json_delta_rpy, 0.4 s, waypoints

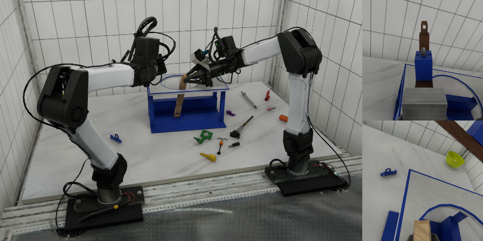R 361 -14 221, 16 94 -31, 91 -2 41, 12. L 326 122 302, 96 -19 -20, -13 -95 28, 24. Camera -759 259 685, 85 -19 -49, -22 -98 0

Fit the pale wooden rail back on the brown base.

{"right": {"position": {"x": -9.5, "y": -2.1, "z": 77.7}, "rotation": {"roll": 0.5, "pitch": -1.3, "yaw": 0.7}, "grip": 0.00}, "left": {"position": {"x": 0.6, "y": 0.2, "z": -0.4}, "rotation": {"roll": -0.2, "pitch": 0.0, "yaw": 0.2}, "grip": 0.00}}
